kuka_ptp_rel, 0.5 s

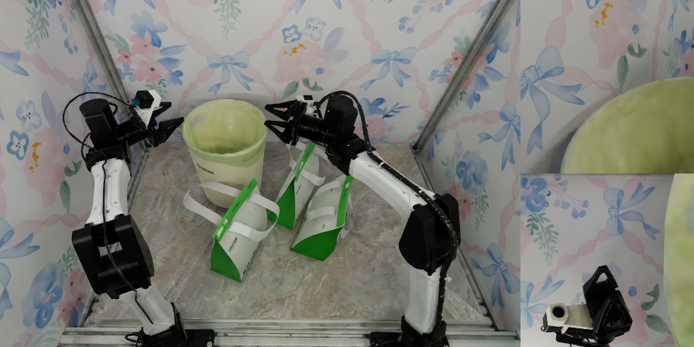R joints 28 116 107 10 -39 90, 473 66 394, 38 92 2, 1 1 -100, 50. L joints 22 99 90 1 67 25, 476 324 397, 69 -72 -5, -69 -65 -32, 49. Camera -143 84 899, 64 1 -77, 1 -100 0

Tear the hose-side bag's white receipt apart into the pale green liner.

R: PTP_REL {A1 0.09, A2 0.09, A3 0.30, A4 -0.03, A5 0.42, A6 0.13}
R: GRIP(50.5)
L: PTP_REL {A1 0.05, A2 -0.25, A3 -0.36, A4 0.48, A5 -0.23, A6 -0.15}
L: GRIP(49.7)
